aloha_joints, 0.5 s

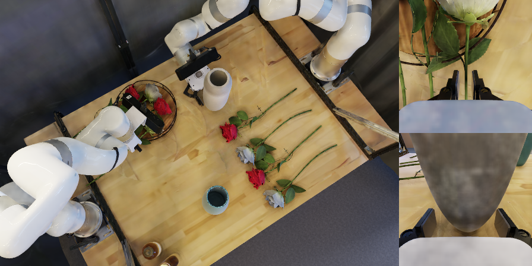R joints 137 -62 -178 101 45 99 -149, 128 -84 30, -96 -2 -27, -2 100 0, 89. L joints 20 -14 5 17 1 29 10, 132 270 74, 0 0 -100, -96 -27 0, 18. Camera -252 230 1258, 23 -15 -96, -55 -84 0
[0.355, -0.245, 0.090, 0.295, 0.013, 0.500, 0.167, 0.20, 2.399, -1.081, -3.104, 1.760, 0.788, 1.735, -2.609, 1.00]

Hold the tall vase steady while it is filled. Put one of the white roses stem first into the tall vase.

[0.351, -0.214, 0.091, 0.289, 0.008, 0.466, 0.170, 0.20, 2.410, -1.072, -3.100, 1.732, 0.795, 1.716, -2.616, 1.00]
